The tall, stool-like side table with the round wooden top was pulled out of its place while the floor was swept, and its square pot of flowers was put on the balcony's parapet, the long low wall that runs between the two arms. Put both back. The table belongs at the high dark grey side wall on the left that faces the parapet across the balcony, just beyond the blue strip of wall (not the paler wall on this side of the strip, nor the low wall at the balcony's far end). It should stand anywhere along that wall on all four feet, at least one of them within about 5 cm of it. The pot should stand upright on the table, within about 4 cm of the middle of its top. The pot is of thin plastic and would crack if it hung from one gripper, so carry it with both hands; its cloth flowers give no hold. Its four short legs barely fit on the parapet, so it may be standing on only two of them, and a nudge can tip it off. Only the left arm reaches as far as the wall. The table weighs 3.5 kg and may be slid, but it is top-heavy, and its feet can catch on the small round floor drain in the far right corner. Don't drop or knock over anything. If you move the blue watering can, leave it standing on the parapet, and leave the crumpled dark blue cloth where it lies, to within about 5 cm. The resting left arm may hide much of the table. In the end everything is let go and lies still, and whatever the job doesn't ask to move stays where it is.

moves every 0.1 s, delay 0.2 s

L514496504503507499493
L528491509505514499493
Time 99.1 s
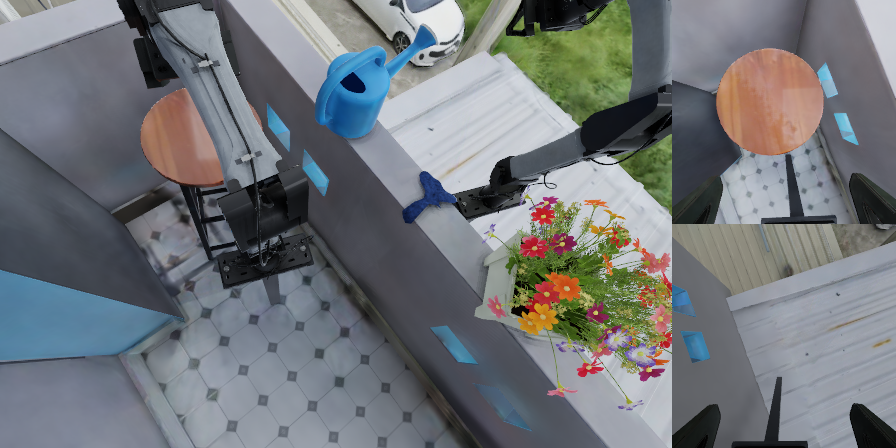C569 R622621414487589543595499530092 L455621362490589544596497528091

L528491509506514499500
L534487509508517499492
L539483509510520499492
L534485507509517499500
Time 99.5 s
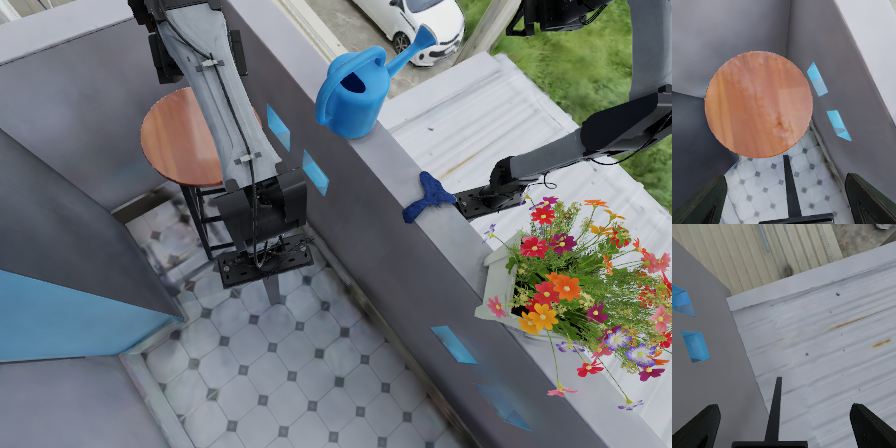C569 R622621414487589543595499530092 L461620364495588547598495519082

L536485508510519499492
L540484509510521499492
L533487506508518499500
L535485505509519498493
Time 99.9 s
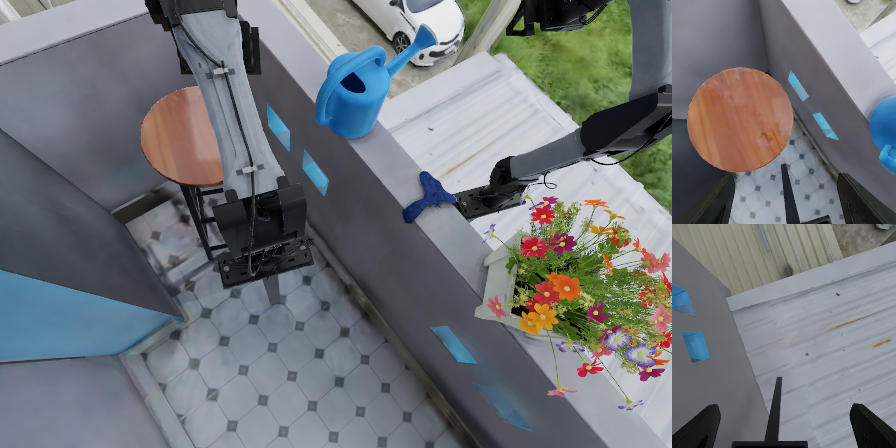C569 R622621414487589543595499530092 L472617367505584554600493501071

L539482506511521498493
L533484504510518498500
L536483503510519498495
L541483503510521498500
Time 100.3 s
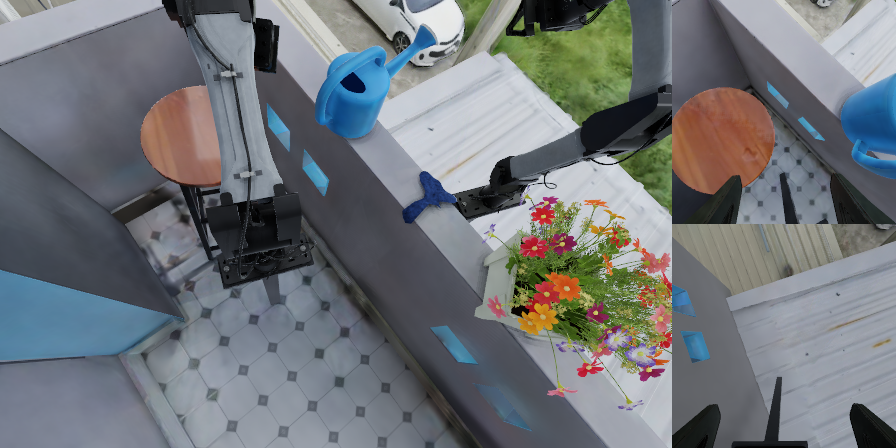C569 R622621414487589543595499530092 L481614369517580557598491484065

L535485502509518498500
L536484501510519498500
L540483501511521498500
L549483500511525497500
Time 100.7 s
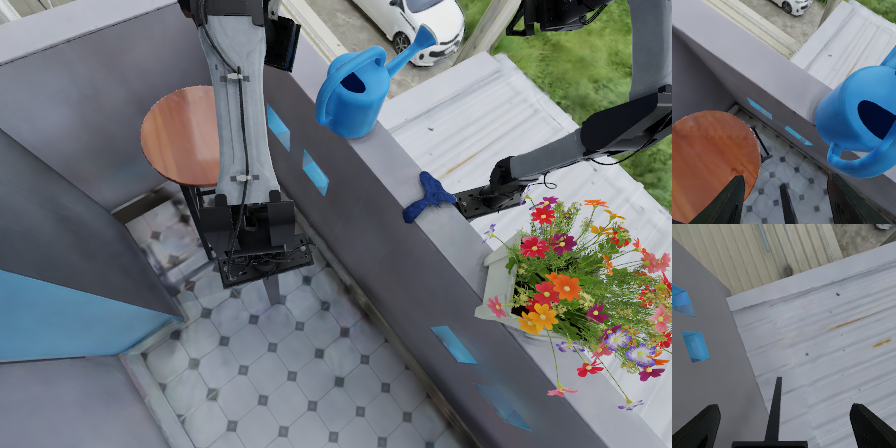C569 R622621414487589543595499530092 L490612371527576559594491468061

L551484499511526497500
L536488498509520498500
L534491498508518498500
L534492498507518498500
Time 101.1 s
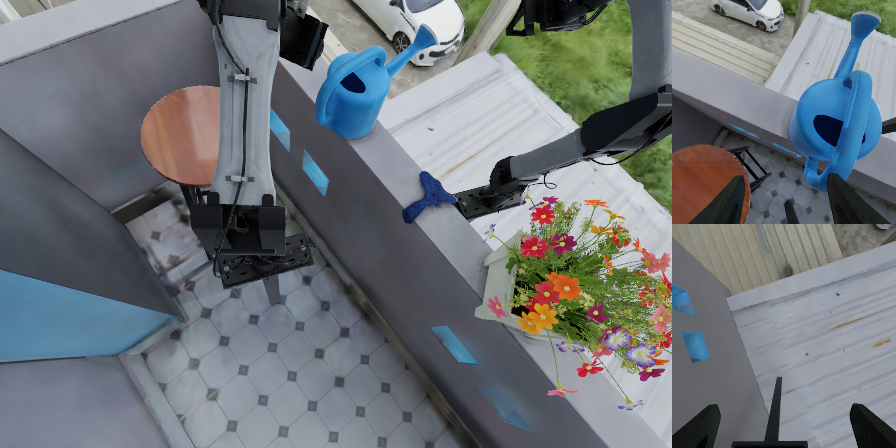C569 R622621414487589543595499530092 L504608372542570558585493447061

L536492497507518498500
L526493497505514498500
L522498500504512499500
L520500502504512499500
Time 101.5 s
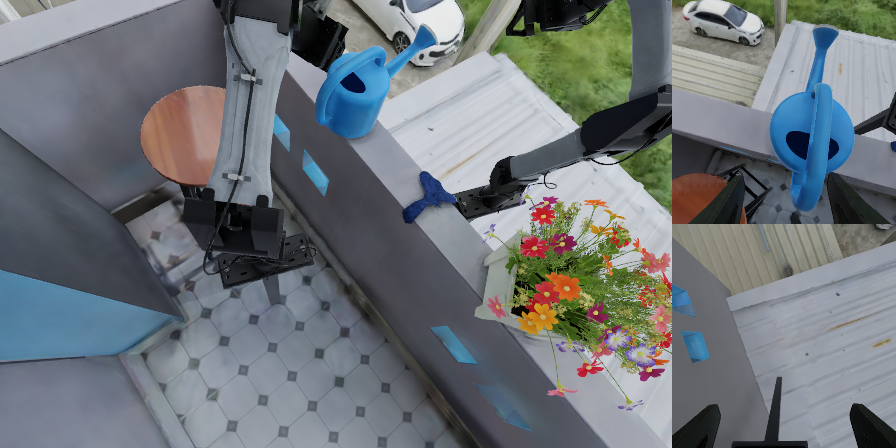C569 R622621414487589543595499530092 L512606372551566556577495436061

L520501503503512499500
L518501502503511499500
L517500501503510499500
L517499500503509499500
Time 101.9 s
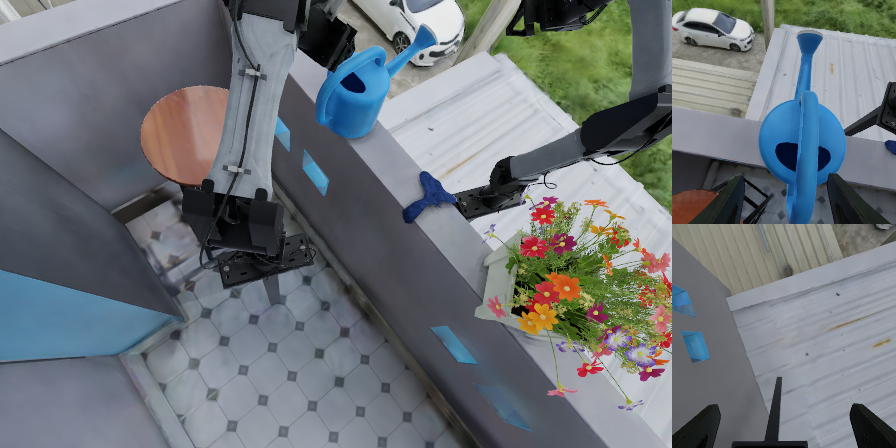C569 R622621414487589543595499530092 L516607374555565553572496431061

L516499500503509499500
L516500500503509499500
L513500500503508499500
L511499499502507500500
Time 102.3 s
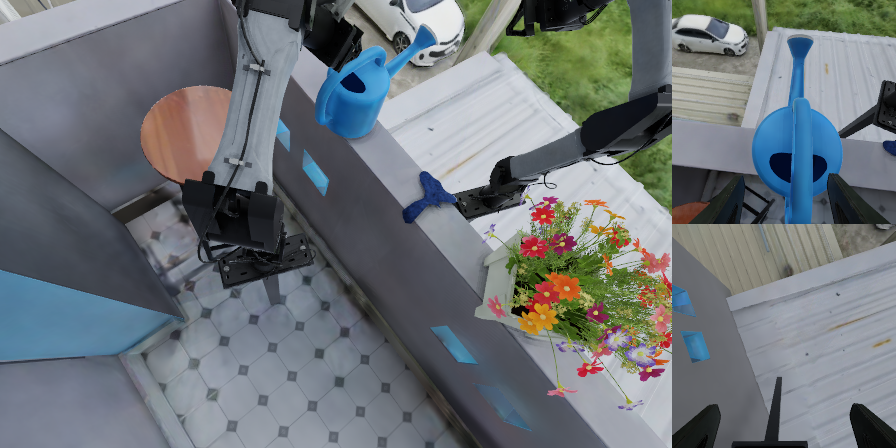C569 R622621414487589543595499530092 L519608374558564551568497427061

L508498498502506500500
L508497498502505499500
L507496497502505499500
L507496497502505499500
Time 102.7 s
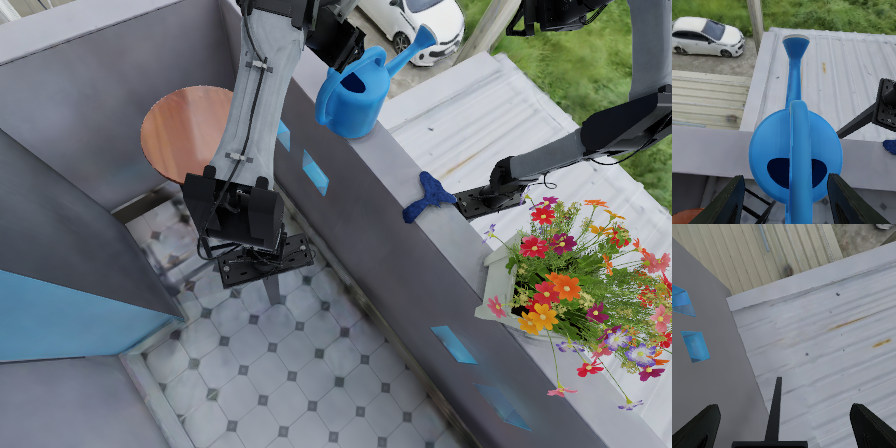C569 R622621414487589543595499530092 L520609375559564550567497426061

L506496498502504499500
L504496499502503500500
L502497500
L501497500
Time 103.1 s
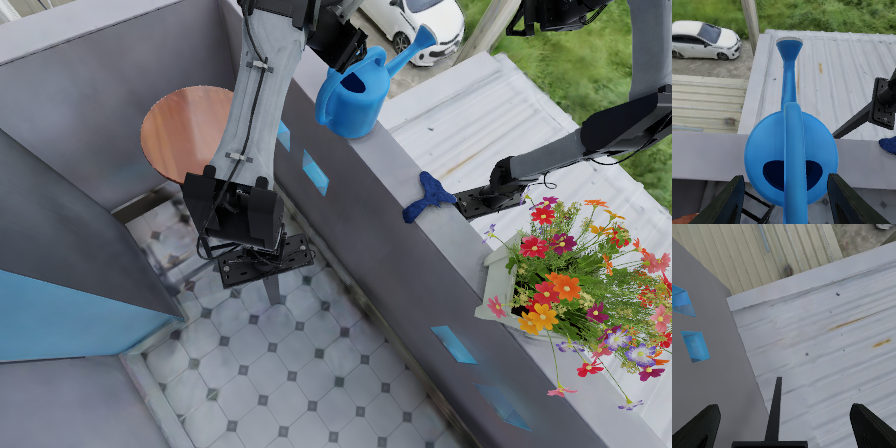C569 R622621414487589543595499530092 L522608374561563548564497423061

L500497501
L500497501
L499497501
L499497500
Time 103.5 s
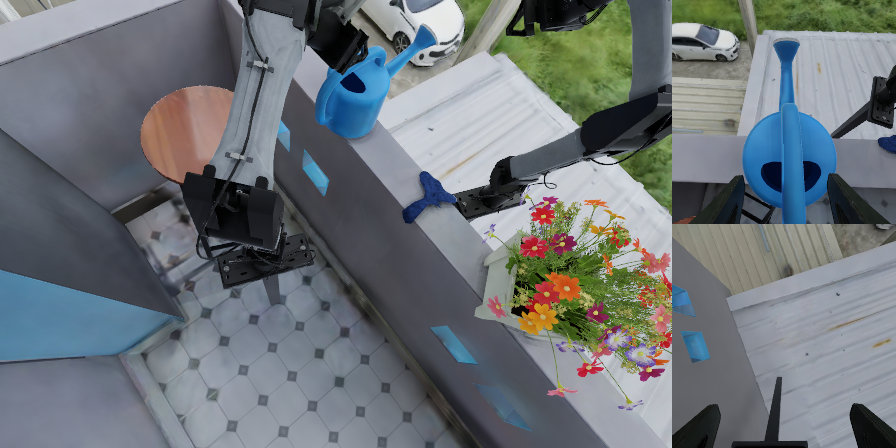C569 R622621414487589543595499530092 L522608374561563548563498422061

L499497500
L499498500
hold
hold
hold
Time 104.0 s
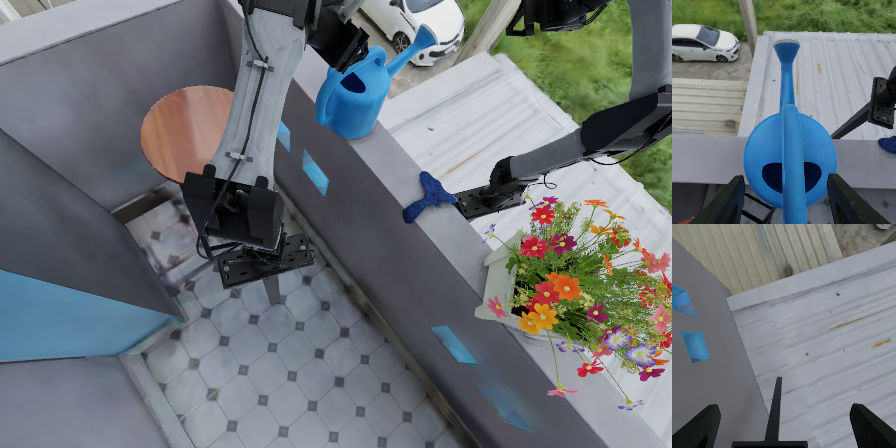C569 R622621414487589543595499530092 L522608374561563548563498422061

hold
L506509502
L513518504
L516529504498499500492
L512536503495497501492
L507530503495496501486
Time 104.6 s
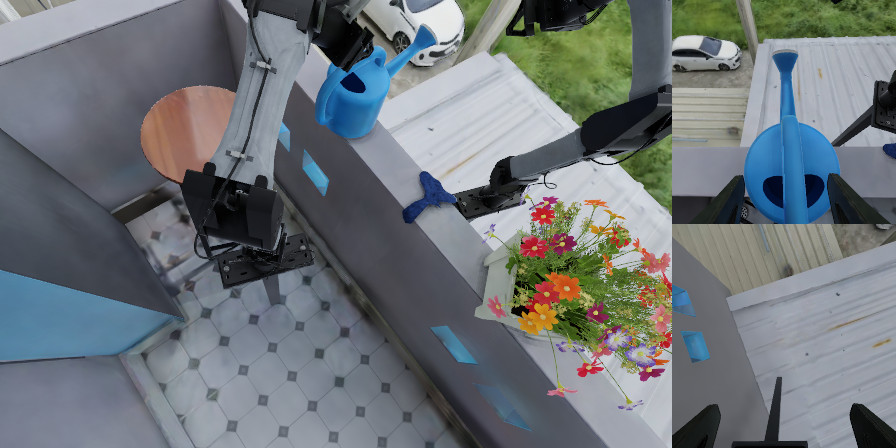C569 R622621414487589543595499530092 L526610376563560549560501420057

L504524502496496501490
L501518501496496501490
L500516499496496501494
L499513498496496501484
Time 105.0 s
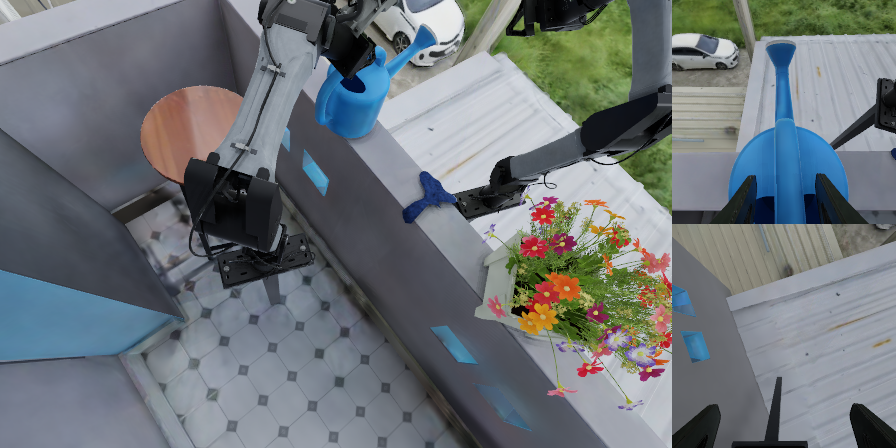C569 R622621414487589543595499530092 L529616378563561549561500421040

L498512498496497501484
L498511498497497501484
L498511498497497501485
L498511498497497501487
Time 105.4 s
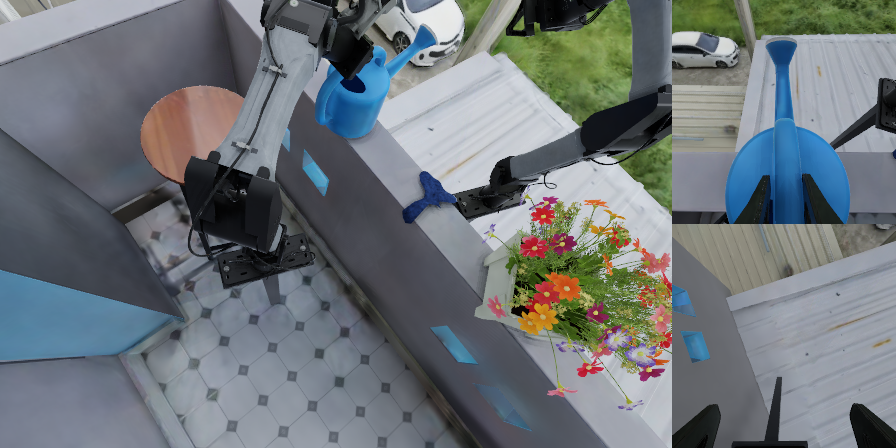C569 R622621414487589543595499530092 L530616378563561549561500421021

L498511498497497501492
L498510498497498501492
L498507498496499501492
L499503499496500501490
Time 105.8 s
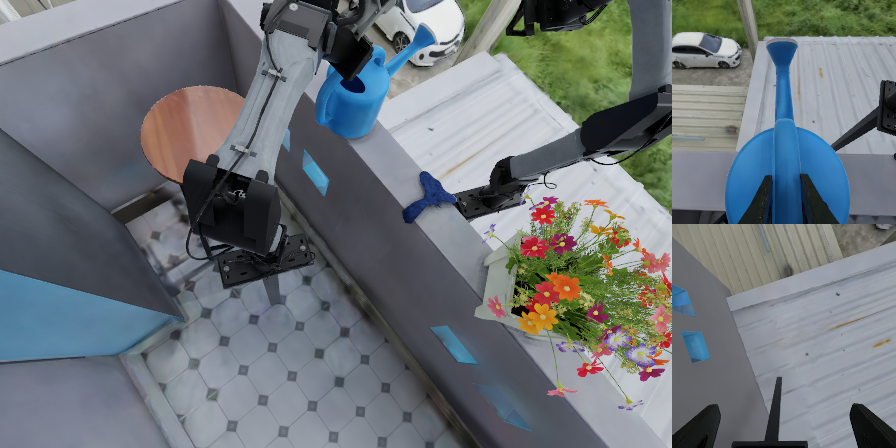C569 R622621414487589543595499530092 L529616378562560551563500422021

L499495500497500501490
L500488500
L501481502
L501473503
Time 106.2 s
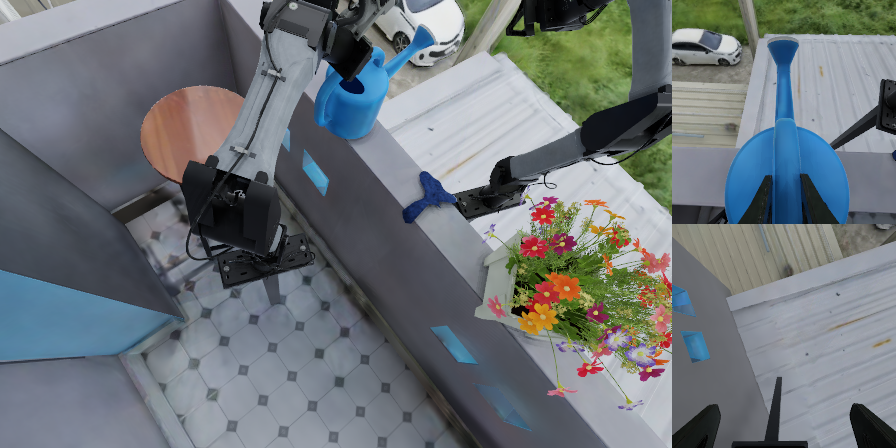C569 R622621414487589543595499530092 L529616377561562549564499423021

L502475503
L503477504505501498490
L503478504506501497490
L503478504506501497490
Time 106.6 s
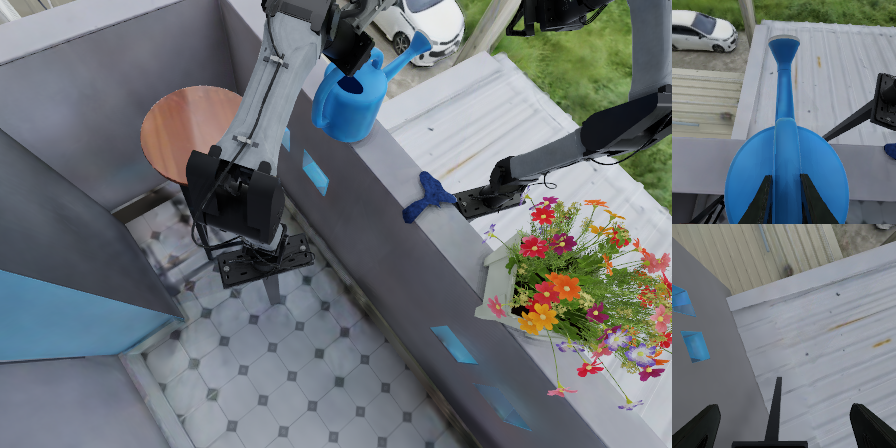C569 R622621414487589543595499530092 L528616377559567546564496423021

L502478504506501497490
L502478504506501497490
L502479503506501497490
L502482501505501497490
L502489500504501498490
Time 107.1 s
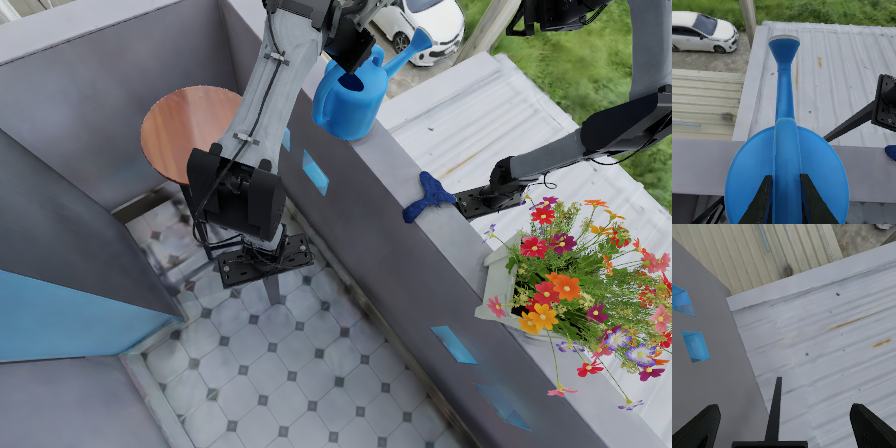C569 R622621414487589543595499530092 L529613378559565548564498423021

L502493499502501498490
L501495499
L501496498
L501496498
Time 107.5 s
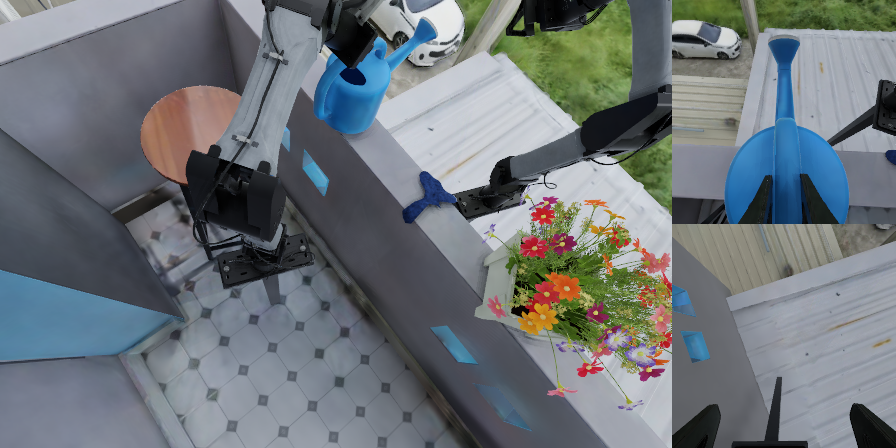C569 R622621414487589543595499530092 L529611378560564548564498423021

L500497499
L499497499
L499497499
L500497499
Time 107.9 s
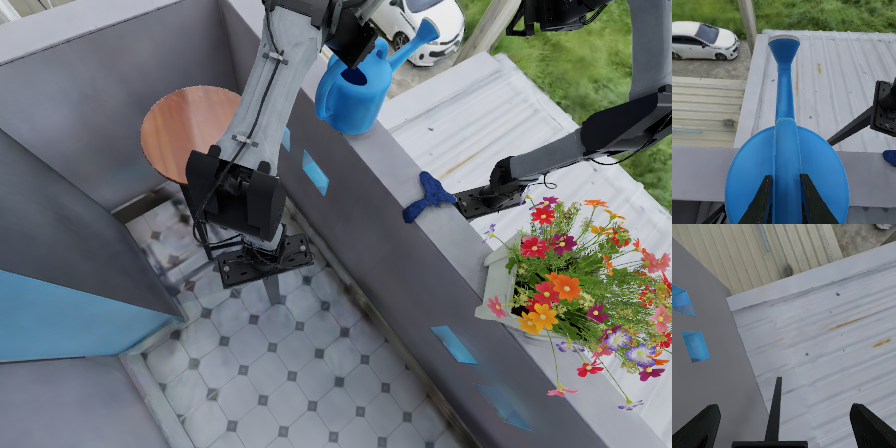C569 R622621414487589543595499530092 L529611378561563548563498423021

L500498499
L499498499
hold
hold
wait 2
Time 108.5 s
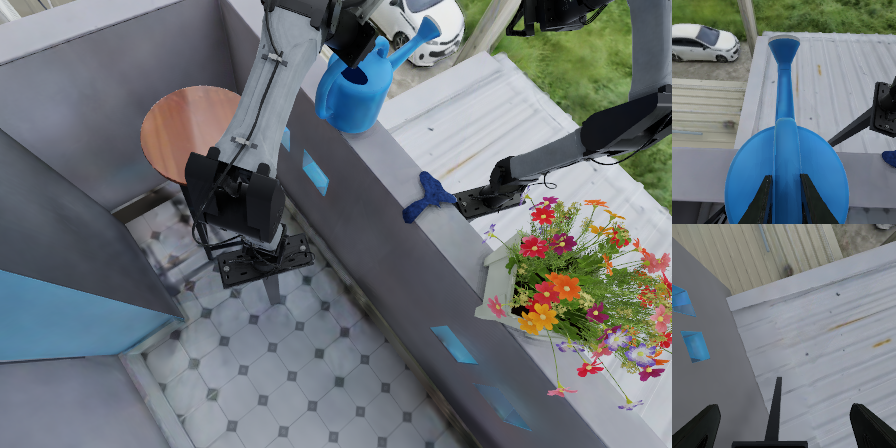C569 R622621414487589543595499530092 L529610378561563548563498423021

hold
L497501505500498500490
L493501509500497500490
L487501519500494500490
L480502527499491501490
L476504537499489501490
L474509542498488501490
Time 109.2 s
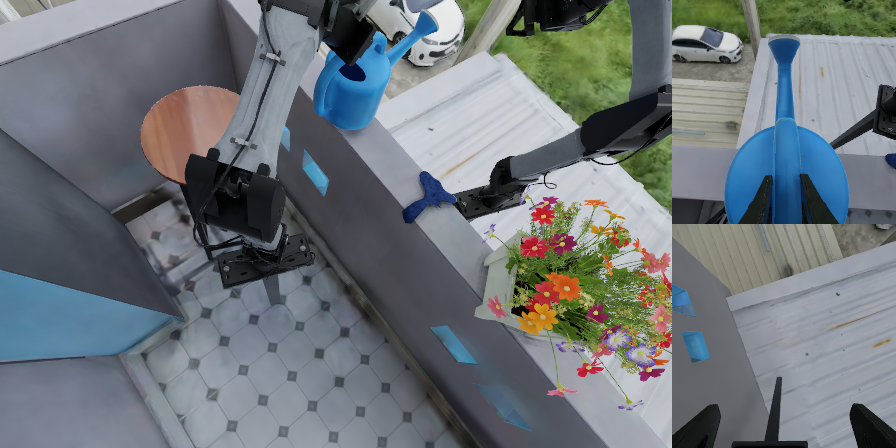C569 R622621414487589543595499530092 L526608381560561552567499425021

L476512538497489501490
L475512537496488502490
L474510539497488502490
L474509538498488501490
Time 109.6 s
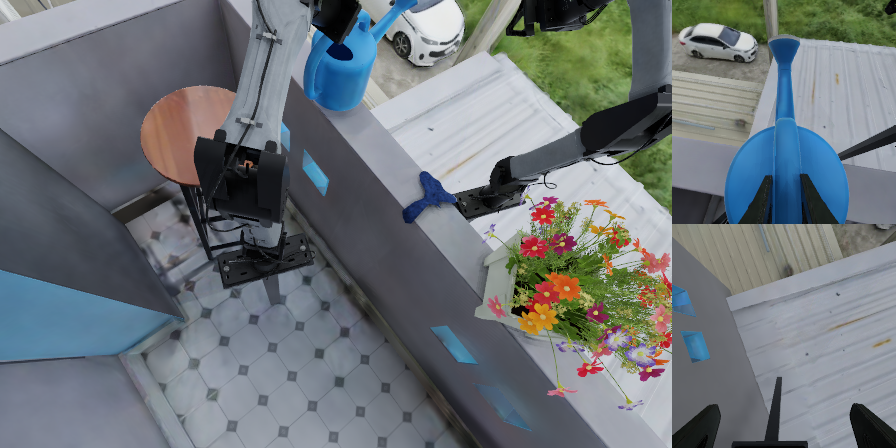C569 R622621414487589543595499530092 L519608391554561558574498433021

L471512539497487502490
L470513540497486502490
L472512539497487502490
L470515539497486502490
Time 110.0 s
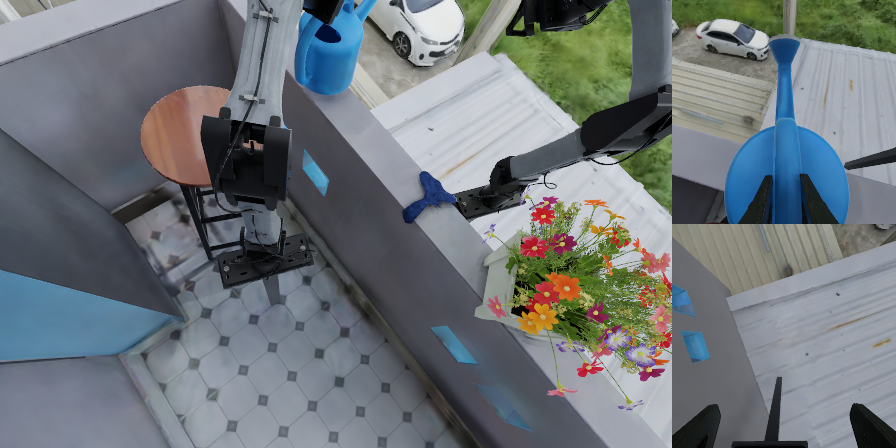C569 R622621414487589543595499530092 L512608402547560564581499441021

L469515541497486501490
L471514537497487501490
L472515536497487501490
L472516535497487502490
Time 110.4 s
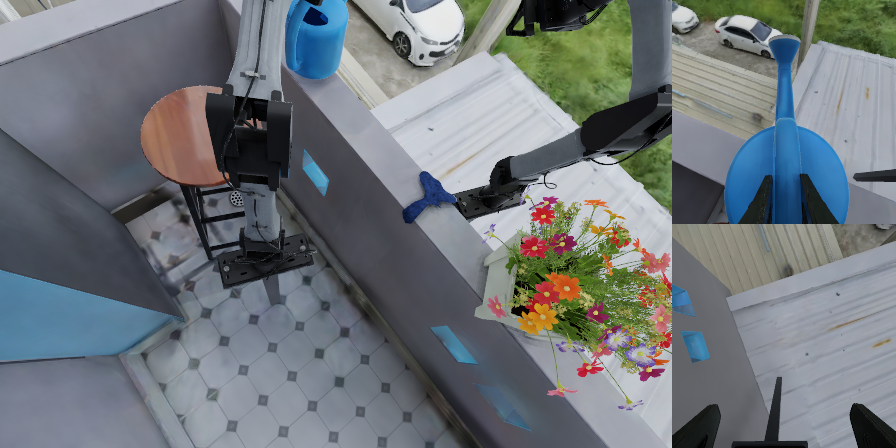C569 R622621414487589543595499530092 L504609415539561569588498452021

L475515531497488502490
L477516526497489502490
L483519518497492502490
L488520512498495502490
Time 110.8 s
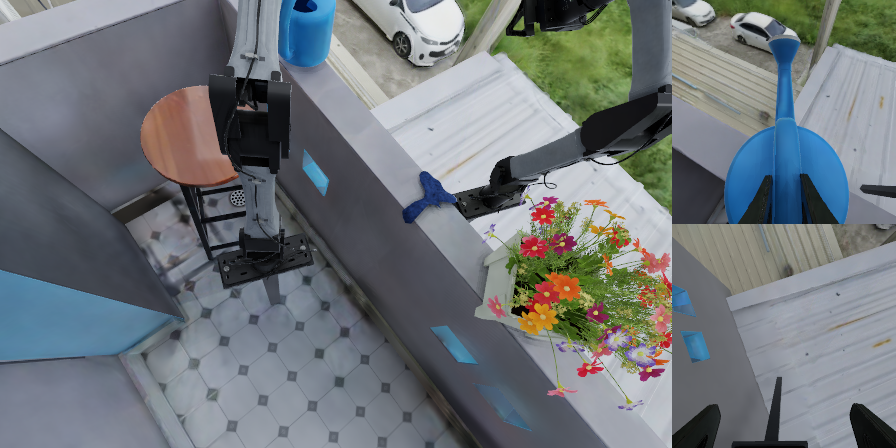C569 R622621414487589543595499530092 L499611422533561572591498460021

L490522508497496502490
L491528505495496502490
L491529502494496501490
L491524502495497502490
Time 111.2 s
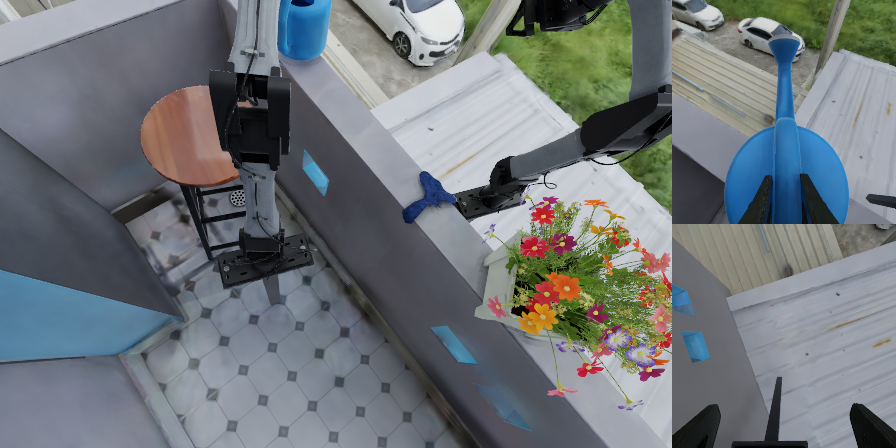C569 R622621414487589543595499530092 L499612425532560573592498461021

L492518501496497502536
L492515501497497502536
L492517499496497502521
L492520498494497502500
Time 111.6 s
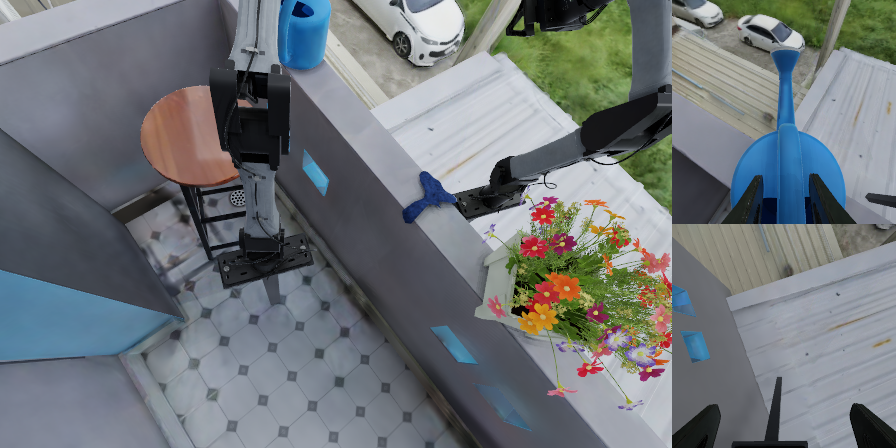C569 R622621414487589543595499530092 L499613425532559574592499461055

L492522498493497502500
L492522499494497502500
L492513496495497502500
L493501492497498501500
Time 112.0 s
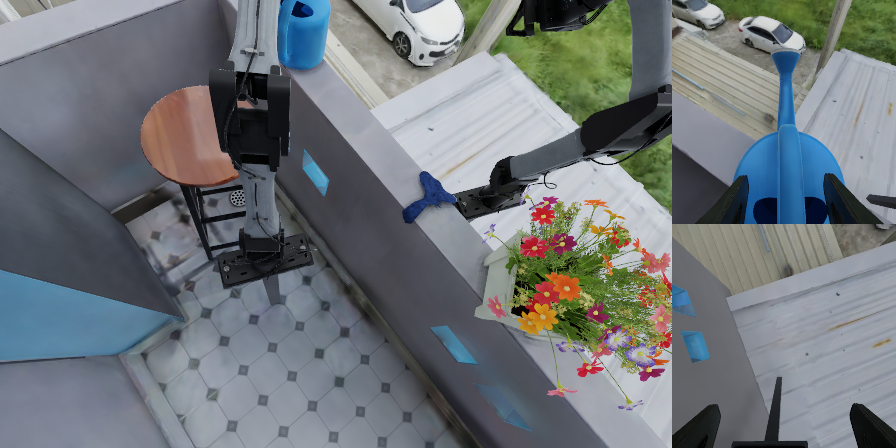C569 R622621414487589543595499530092 L498614425531560574593499462055

L492486487
L492473482
L495470487503500501500
L499471494506501501500
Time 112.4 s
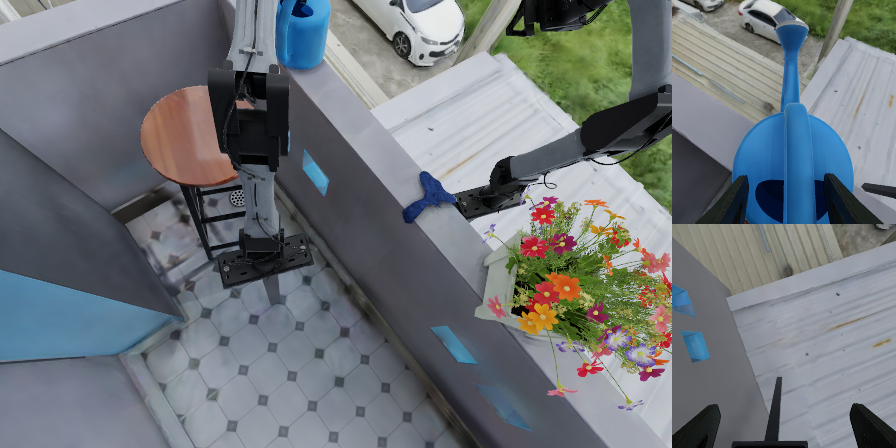C569 R622621414487589543595499530092 L495617421528567569594496465055

L502480499506502501500
L502488500504502501500
L502490500503502501500
L502490500503502501500
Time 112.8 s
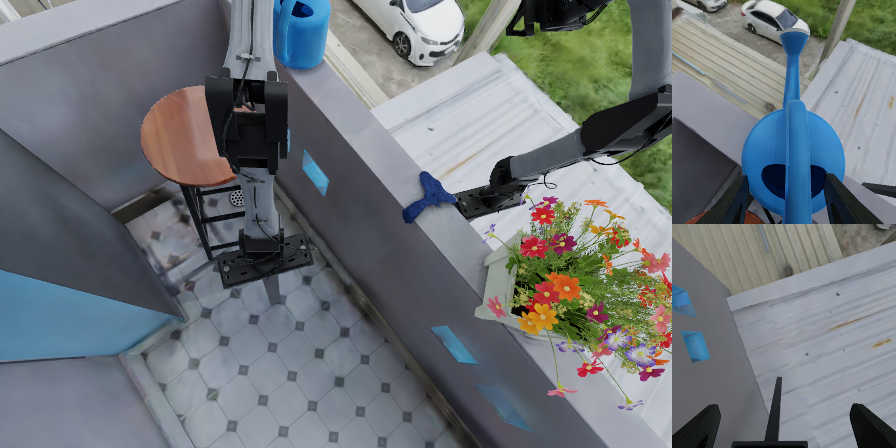C569 R622621414487589543595499530092 L494612419528565571594497466055

L502490501503502500500
L502493500
L501497500
hold
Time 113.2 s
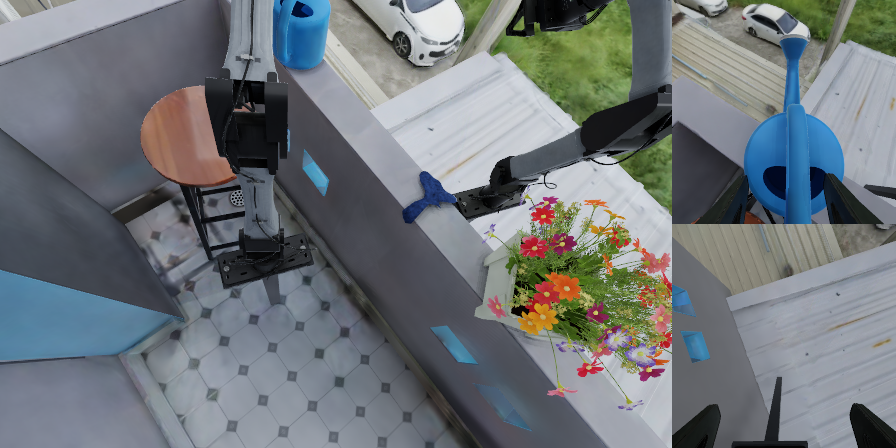C569 R622621414487589543595499530092 L494610420528563572594498465055

hold
hold
hold
hold
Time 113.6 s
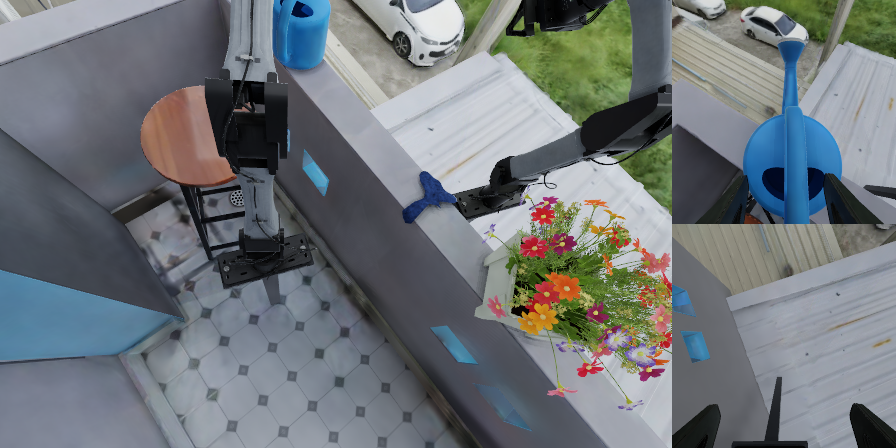C569 R622621414487589543595499530092 L494610419529563572593498464055

hold
L487498493498495496500
L474495486496491491500
L471493483496489489500
L470497483495488487500
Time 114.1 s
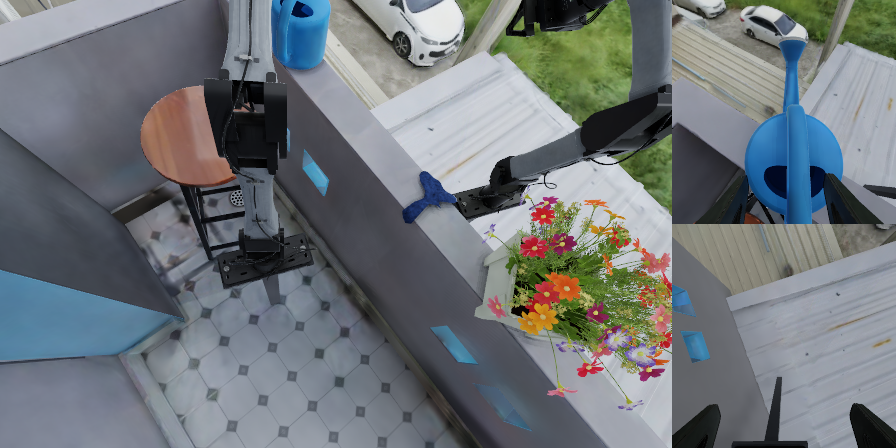C569 R622621414487589543595499530092 L490610418528564572594496467055

L471506484493487485500
L475513488492489486500
L474524490490489486500
L474532491488489485500
